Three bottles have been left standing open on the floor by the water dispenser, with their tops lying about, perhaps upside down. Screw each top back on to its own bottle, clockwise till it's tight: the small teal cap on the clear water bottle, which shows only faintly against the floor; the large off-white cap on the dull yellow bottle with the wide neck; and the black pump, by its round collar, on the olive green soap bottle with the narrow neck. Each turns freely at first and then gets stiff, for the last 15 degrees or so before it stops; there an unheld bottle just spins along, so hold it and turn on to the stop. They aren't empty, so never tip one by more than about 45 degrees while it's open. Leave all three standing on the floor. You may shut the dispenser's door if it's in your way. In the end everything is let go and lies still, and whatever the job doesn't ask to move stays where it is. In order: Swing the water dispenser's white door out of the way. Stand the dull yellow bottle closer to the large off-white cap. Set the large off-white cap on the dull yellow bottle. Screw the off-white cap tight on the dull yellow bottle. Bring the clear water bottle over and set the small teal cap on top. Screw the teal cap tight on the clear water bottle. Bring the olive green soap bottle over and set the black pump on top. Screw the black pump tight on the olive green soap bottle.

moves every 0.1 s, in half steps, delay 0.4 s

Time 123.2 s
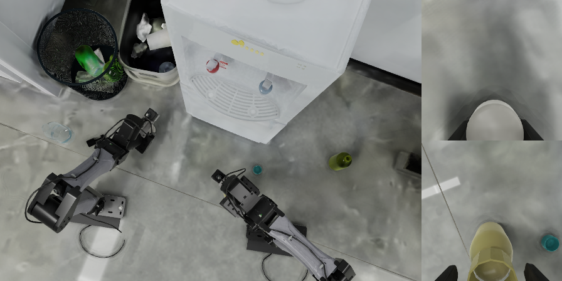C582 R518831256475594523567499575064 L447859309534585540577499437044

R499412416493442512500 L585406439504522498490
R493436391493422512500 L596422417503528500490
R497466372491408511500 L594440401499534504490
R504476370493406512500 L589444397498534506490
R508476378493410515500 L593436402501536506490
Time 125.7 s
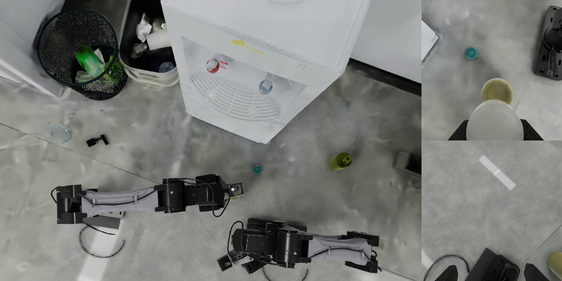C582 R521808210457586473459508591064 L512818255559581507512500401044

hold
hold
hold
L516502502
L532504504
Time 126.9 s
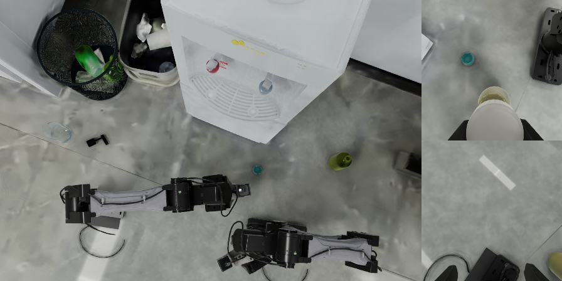C582 R521808210457586473458508591064 L517819255557582505510500400044

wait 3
L504516501499500504490
L504530501500500507490
L504538501500500510490
L502540501500500510490
L500534500500500510490
L500532500500500507490
L500526500500500507490
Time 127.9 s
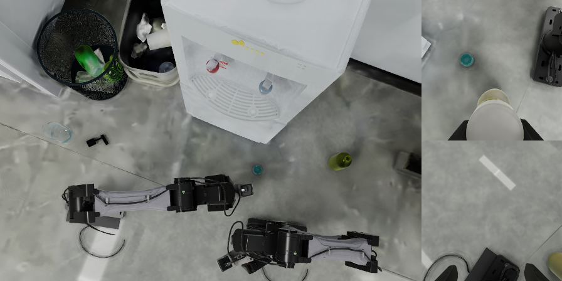C582 R521808210457586473458508591064 L518821255556583505510500400044

L499524502500500507490
L500516500
L498508499
L497504500
L497506500
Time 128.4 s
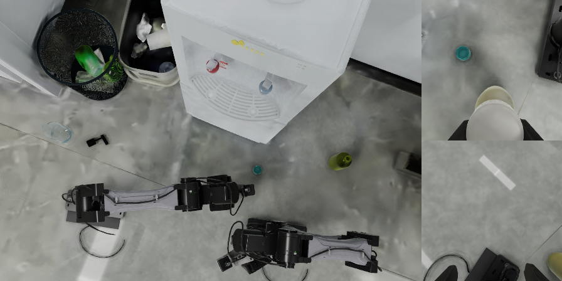C582 R521808210457586473458508591064 L519828255551586505510500400044

L497506500
L496506499
L497504500
L497504500
L496504499
L496504499
L497504500
L497504500
L497504500
L497504500500500500525
L497504500500500500525
L497504500500500500522
L497504500
L497504500
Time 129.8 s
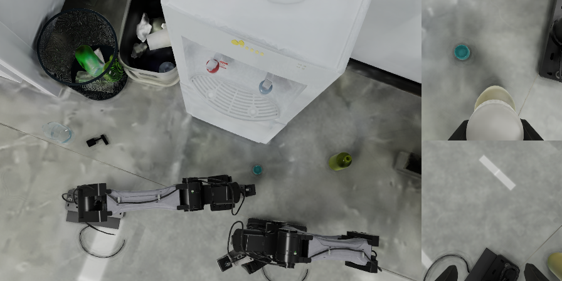C582 R521808210457586473458508591064 L519829255550586505510500400045

L497504500
L473492499500500507500
L451482498499500514500
L493412525521492483500
L547336554541482446500
L574316544549470414524
L585316527547460393524
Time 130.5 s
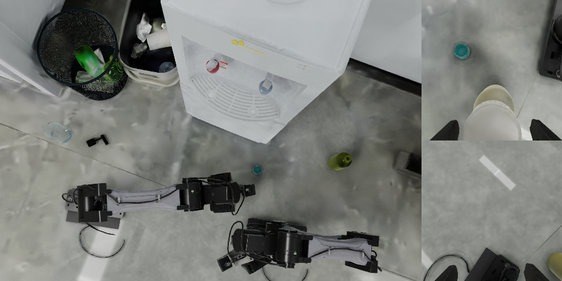C582 R521808210457586473458508591064 L518830254548587505510500400068

L528372496532454389512
L474420485518446391500
L434454494512442393500
L428448502508440388500
L450444509509438393500
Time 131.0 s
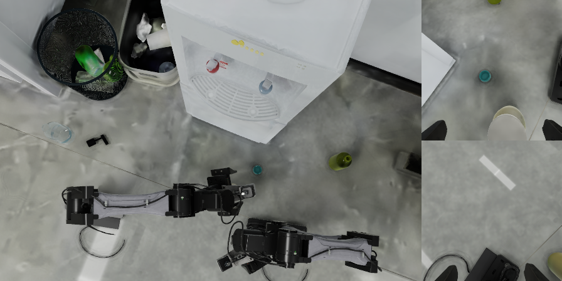C582 R521808210457586473458508591064 L523816256571566527521516404091

L467448513510436402500
L494470508509436416500
L499508504510436435500
L502534501509442452500
L505542496508448460500
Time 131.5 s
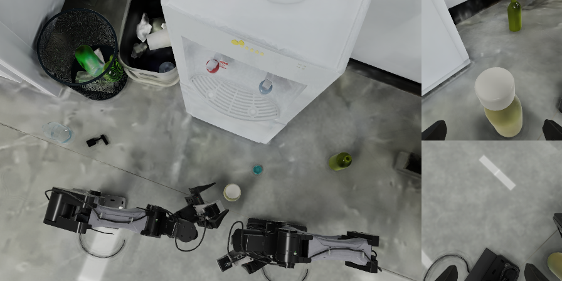C582 R521808210457586473458508591064 L509827250581528551548515414091

L509536492504458465500
L505540491502466471500
R501512531522474494500 L499524494499476479500
R502522562546450490500 L497508498498482483500
R501538607558440477500 L494486501497486485500
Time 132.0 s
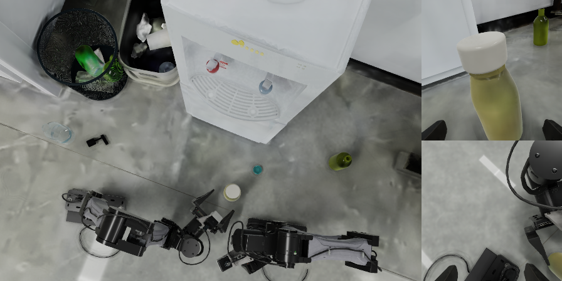C582 R521808210457586473458508591064 L512843247570510571569516429091

R507552632563434468500 L496484499498488486500
R518548645553438457500 L496486499499490489500
R523540644544436453500 L496488499497492490500
R519524636533442457500 L496486499497492490500
R517518626526448462500 L496486499497492490500
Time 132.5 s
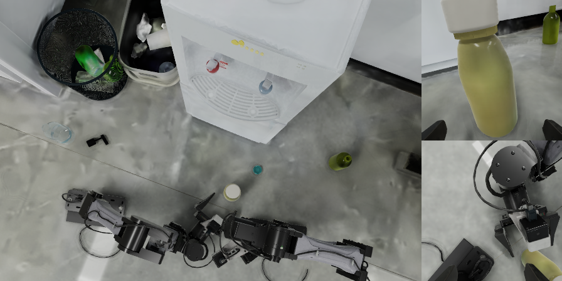C582 R517811221465592484446494584064 L513851246564504576575514436091

R519518590515464471500 L498488499497494490500
R519520557505478476500 L498492499498496493500
R522516524501488483500
R518508509500492487500
R517502501500494493500
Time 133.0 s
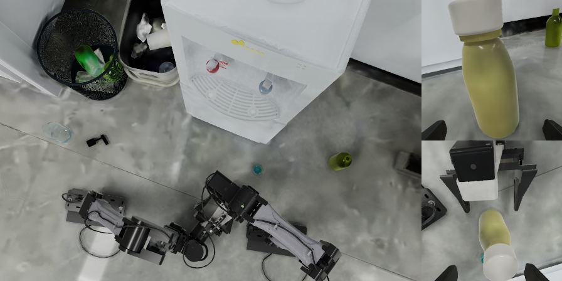C582 R516819249492600499425495565064 L513850246562503578577512438091

R518500499500496493500
R517500498500498493500
R517500498499500492500
R516500495498500493500
R515500494498500493500
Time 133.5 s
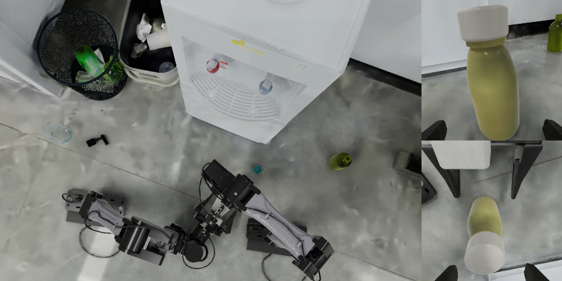C582 R517821255497600500420498560064 L512849246561502579579509439091

R513500493496500495500
R512500491
R509500492
R506500495
R502500497
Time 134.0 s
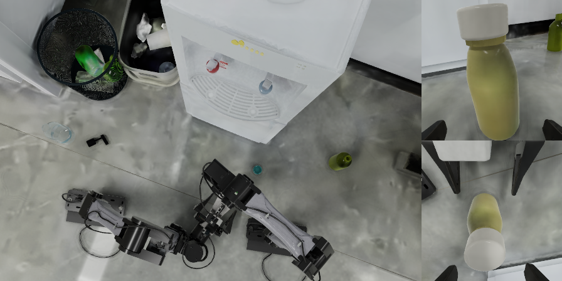C582 R518821255499600501420498560064 L512849246561502579579509439091

hold
hold
hold
L515504517498494496494
L528506532498488493495
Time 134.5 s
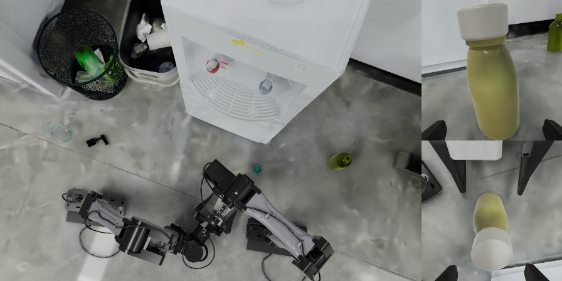C582 R519821254500600500420501560064 L512849246561502579579509439091

L536506545496484492500
L532502560496482489500
L523498555496484492500
L517500543498488493500
L509500527498494496500
L505500516
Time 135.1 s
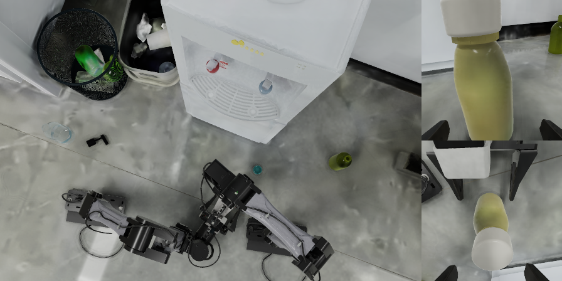C582 R519821254501600500420501560064 L517850249557501582582505443086

L500500513
L500498513
L500498513
L500498513
L500498510
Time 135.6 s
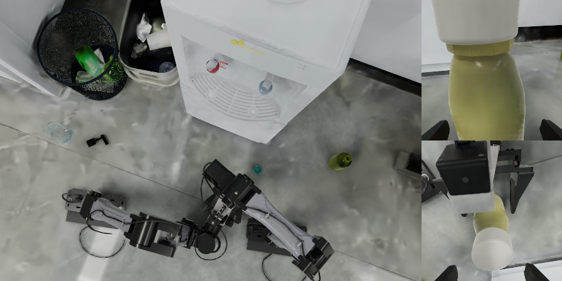C582 R519821254501600500420501560064 L520850253553500585584503447086

L501498506
L500498503500500500460
L500498500500500500460
L500498500500500500460
L500498500500498500460
L500498500500498500460
L500498500500500500460
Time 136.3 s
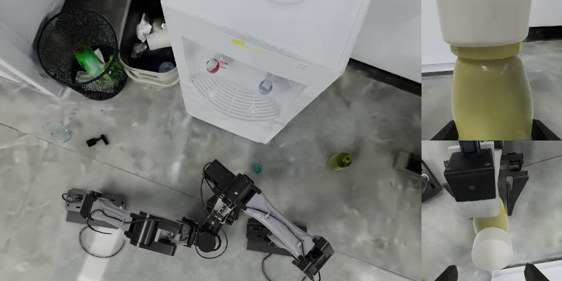C582 R519821254501600500420501560064 L519850255553500585585502447056

L502502501
L502506501
L500506500
L500504500
L500504500
L500504500
L500504500
L500504500
L500504500
L500504500
L500504500
L500504500
hold
L500504500
hold
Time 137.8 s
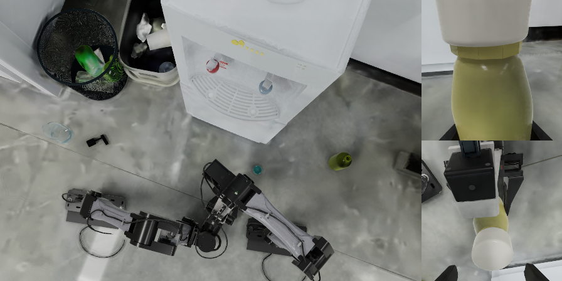C582 R519821254500600500420501560064 L519850255553500585585502448056

R495518509503500502495
R489536517506500505495 L500504500
R496548512503500502500
R506554502498500499500
R508538499 L499504502
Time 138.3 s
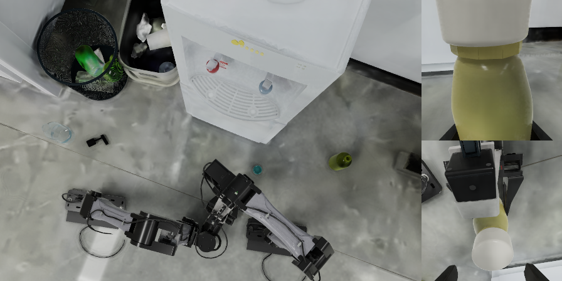C582 R519821255500600500420500560062 L520850255552500585585501448056

R506526499
R503516500 L497504500
R504514498 L497504500
R505512496498498499495
R505512496498498499495
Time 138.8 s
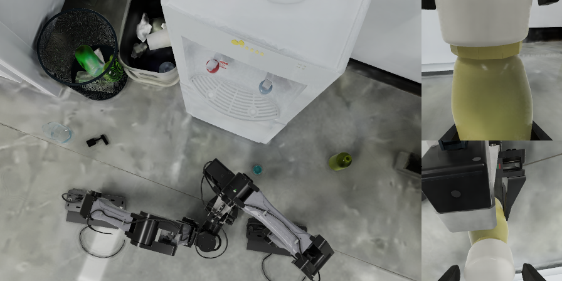C582 R519827255500600500420500560059 L520850255552500585585501448056

R504510498500498500492
R501506498500498500492
R501502498500500500492
R500498500502500501492
R500498500502500501492
